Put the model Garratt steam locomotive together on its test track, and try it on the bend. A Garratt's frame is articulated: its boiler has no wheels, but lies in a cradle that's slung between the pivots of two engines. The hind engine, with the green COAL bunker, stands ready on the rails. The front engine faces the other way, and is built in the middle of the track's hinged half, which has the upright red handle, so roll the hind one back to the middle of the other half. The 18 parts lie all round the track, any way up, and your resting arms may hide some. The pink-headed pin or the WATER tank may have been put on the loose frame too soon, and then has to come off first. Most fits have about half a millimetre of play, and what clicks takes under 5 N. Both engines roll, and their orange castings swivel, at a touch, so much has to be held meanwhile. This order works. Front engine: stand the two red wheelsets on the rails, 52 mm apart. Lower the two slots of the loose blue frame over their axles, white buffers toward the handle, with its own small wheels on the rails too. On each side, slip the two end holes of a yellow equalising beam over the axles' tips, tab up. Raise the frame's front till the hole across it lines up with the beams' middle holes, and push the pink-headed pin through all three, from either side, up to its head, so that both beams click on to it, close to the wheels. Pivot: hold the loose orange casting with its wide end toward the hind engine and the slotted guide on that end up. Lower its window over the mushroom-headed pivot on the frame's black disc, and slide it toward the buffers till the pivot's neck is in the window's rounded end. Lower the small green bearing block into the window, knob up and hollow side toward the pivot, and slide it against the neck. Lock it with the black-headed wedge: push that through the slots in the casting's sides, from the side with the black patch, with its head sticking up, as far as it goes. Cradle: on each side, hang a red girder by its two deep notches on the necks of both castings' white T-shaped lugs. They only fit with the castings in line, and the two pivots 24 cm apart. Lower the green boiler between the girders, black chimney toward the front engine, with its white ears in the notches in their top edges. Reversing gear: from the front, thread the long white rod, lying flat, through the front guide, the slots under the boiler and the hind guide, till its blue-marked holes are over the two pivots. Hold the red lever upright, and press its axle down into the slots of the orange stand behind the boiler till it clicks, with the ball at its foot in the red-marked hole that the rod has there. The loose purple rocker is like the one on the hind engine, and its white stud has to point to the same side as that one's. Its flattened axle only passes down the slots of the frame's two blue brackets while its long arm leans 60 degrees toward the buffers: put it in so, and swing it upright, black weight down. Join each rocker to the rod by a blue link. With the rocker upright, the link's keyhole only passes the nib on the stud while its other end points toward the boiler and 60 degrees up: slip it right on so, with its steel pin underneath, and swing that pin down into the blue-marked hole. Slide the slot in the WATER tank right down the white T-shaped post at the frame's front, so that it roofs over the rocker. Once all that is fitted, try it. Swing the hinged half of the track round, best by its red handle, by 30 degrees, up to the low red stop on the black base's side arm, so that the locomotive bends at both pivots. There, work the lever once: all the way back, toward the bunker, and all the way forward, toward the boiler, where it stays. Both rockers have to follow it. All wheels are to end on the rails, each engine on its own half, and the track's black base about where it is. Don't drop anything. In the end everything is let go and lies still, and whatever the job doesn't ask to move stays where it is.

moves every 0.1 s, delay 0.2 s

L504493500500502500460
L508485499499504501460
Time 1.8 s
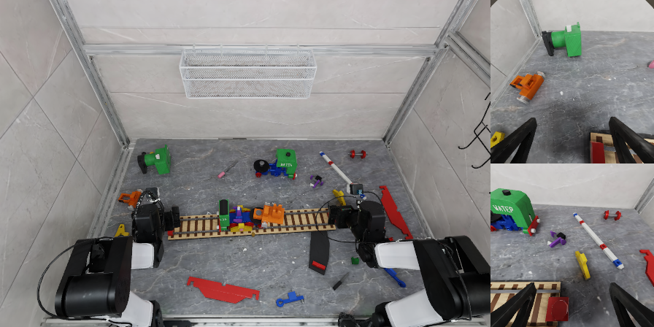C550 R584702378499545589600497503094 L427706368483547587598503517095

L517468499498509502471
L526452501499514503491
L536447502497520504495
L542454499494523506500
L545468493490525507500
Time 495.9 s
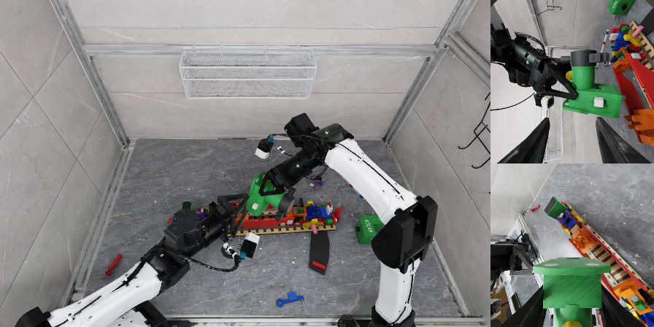C550 R512665362440580495551544574060 L499655345576510564495599489061

R492500506519478495490
R493500506519478495490
R492500506519478495490
R492500507519477495490
R493501507519477495490
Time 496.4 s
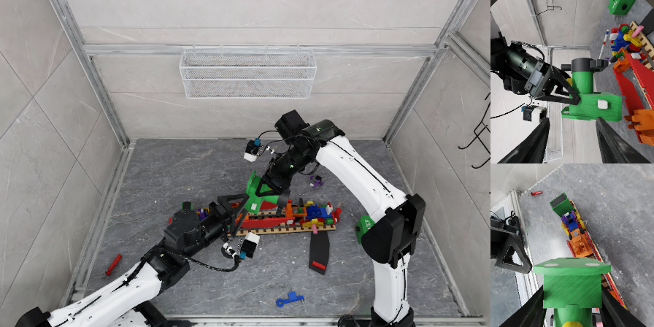C550 R508664363443582497530525592060 L499655345576510564495599489061

R493501506519477495490
R495506505517480494490
R495509505515482495490
R497517505511487496490
R498522506508491496490
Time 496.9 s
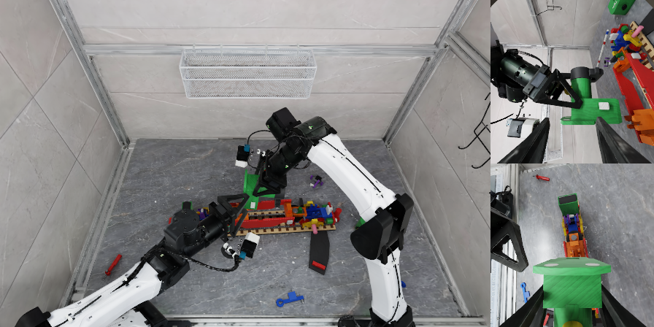C550 R505665363445584498505505600060 L499655345576510564495599489061

R499524507506495497490
R499518507506497498490
R498509508507498500490
R499506506506499500490
R501509505505500499490
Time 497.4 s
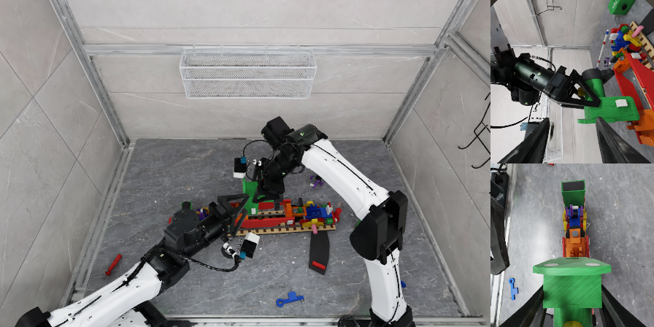C550 R504673363447585497498502600060 L499655345576510564495599489061

R502511505504500498490
R502513505503500497490
R503515506503500496490
R503515506503500496490
R505515506503501495490
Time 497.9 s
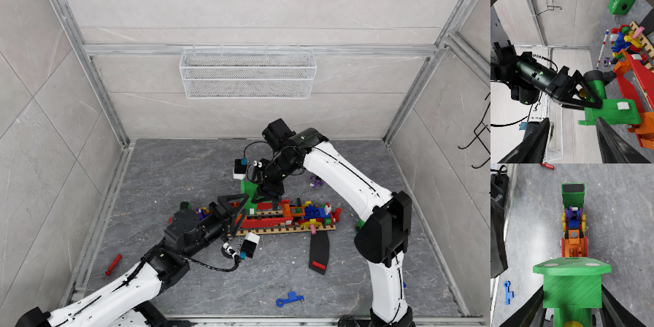C550 R504673363444583498497500600060 L499655345576510564495599489061

R506514506502501494490
R507514506502502493490
R507514506502502493490
R508514506502502493490
R508514506502502493490
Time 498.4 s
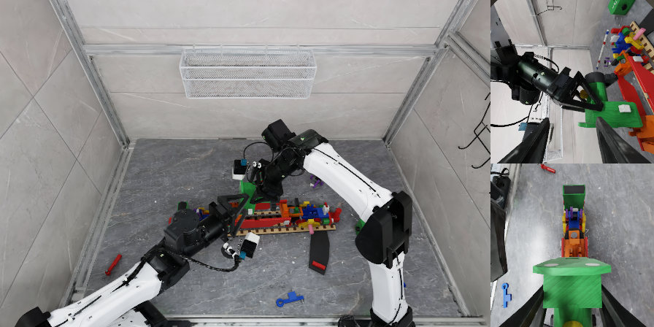C550 R503673363443582498496500600060 L499655345576510564495599489061

R507513506501502494490
R507508505501502494490
R507502505501502494490
R507498504501502494490
R508494504501502494490
R506495503500501496490
R501492501
R498487501
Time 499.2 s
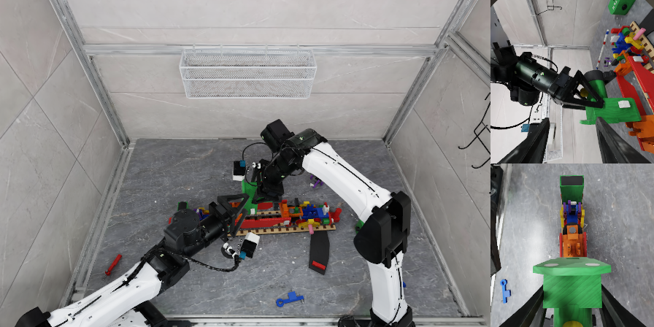C550 R505675363450587500497499600060 L499655345576510564495599489061

R496485502501499504490
R495485502501499504490
R495486502501499505490
R496489501501499504490
R497493499500499503490
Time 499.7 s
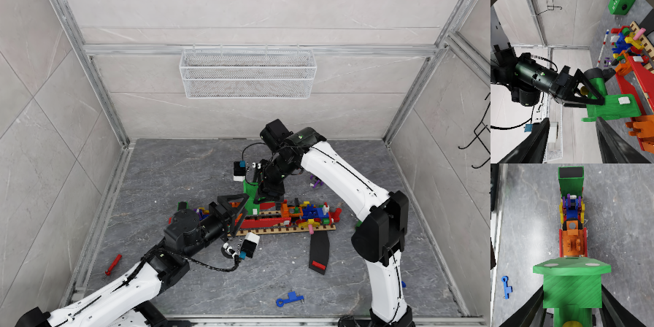C550 R505674364451587501498498600060 L499655345576510564495599489061

R497493499500499503490
R497494498499499503490
R498497498
R499499498
hold
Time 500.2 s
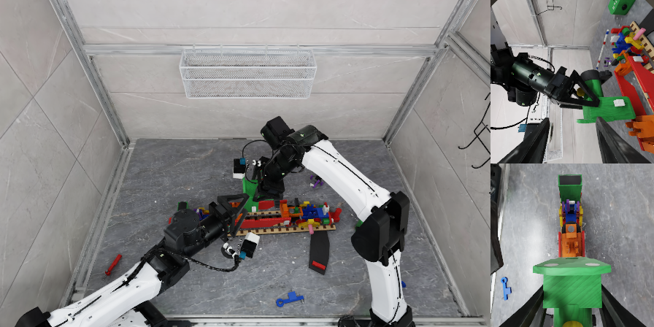C550 R505672364449586500497498600060 L499655345576510564495599489061

hold
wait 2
R502505500
R504509501
R506514501
R506515501
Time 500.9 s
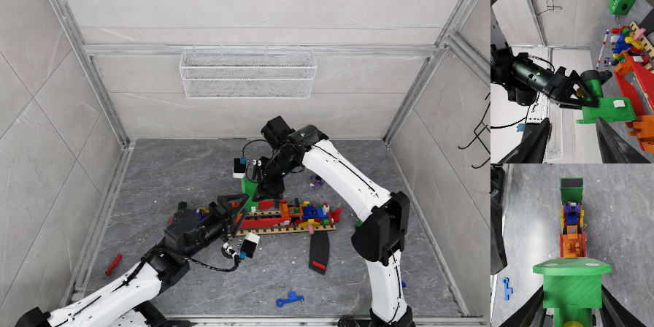C550 R505672364448586499497499600060 L499655345576510564495599489061

R504508501
R502501501505500502490
R502498501505500503490
R503497501505500503490
R503494501505500503490
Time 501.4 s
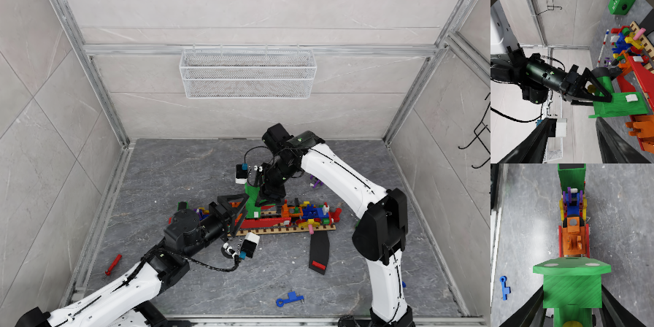C550 R507681364450587496497502600060 L499655345576510564495599489061

R504494501506500503490
R504496501505500502490
R504494500504500502490
R502492500504500502490
R502491499504500502490
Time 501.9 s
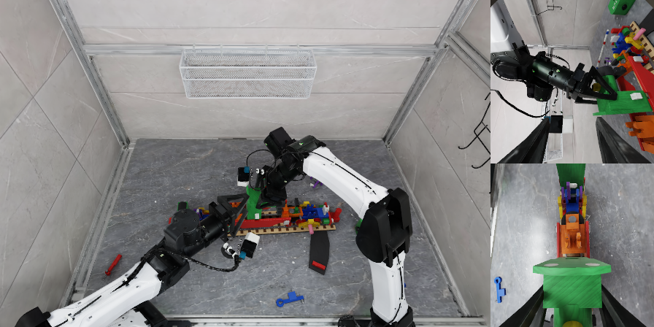C550 R508683364449586497497501600060 L499655345576510564495599489061

R501490498504500502490
R502489498504500502490
R501488498504500502490
R501489499503500501490
R500492500
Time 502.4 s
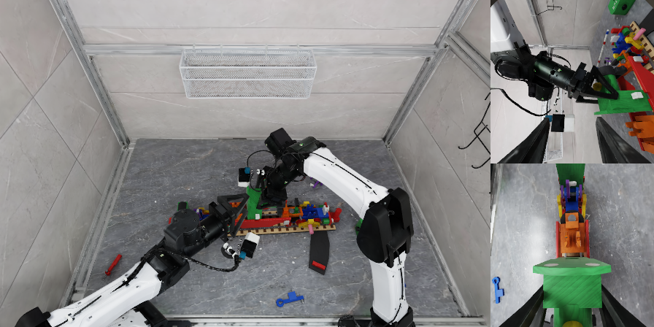C550 R508683364449586499497500600060 L499655345576510564495599489061

hold
hold
hold
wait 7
R501502501
R501503501
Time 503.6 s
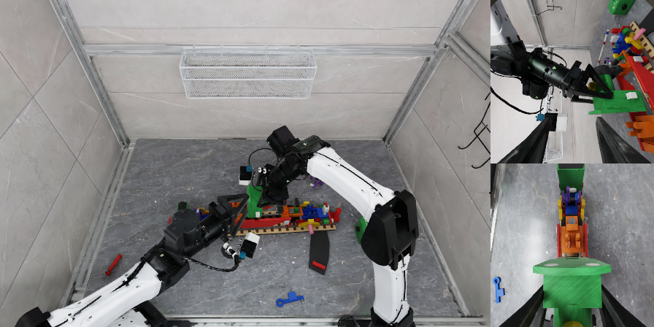C550 R508680364447585500497498600060 L499655345576510564495599489061

R501503500
R501503500
R501503500
R500503500
R500503500
R499505501
R498508501501500500490
R497509501
R497512502
R498515501499499500490
R498517500
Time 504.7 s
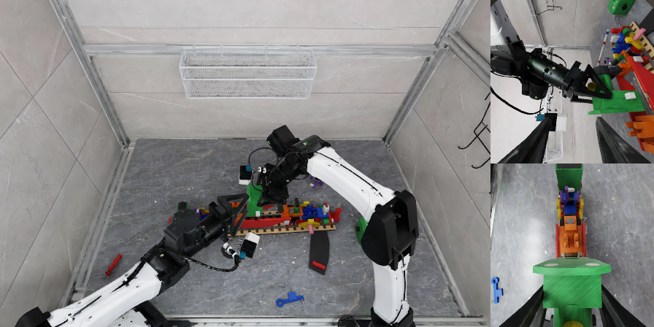C550 R508680365448585502497496600060 L499655345576510564495599489061

R498518499
R498520499
R499520498498499499490
R499522497497499498490
R500524497497499498490
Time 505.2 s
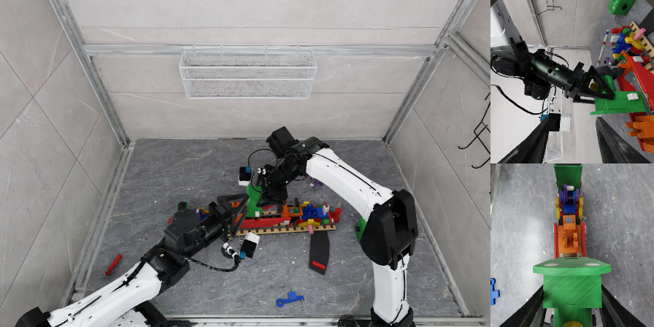C550 R508682365447585502497496600060 L499655345576510564495599489061

R501524497497500497490
R501524497496500497490
R502524497496500497490
R503524497496500496490
R503524497496500496490
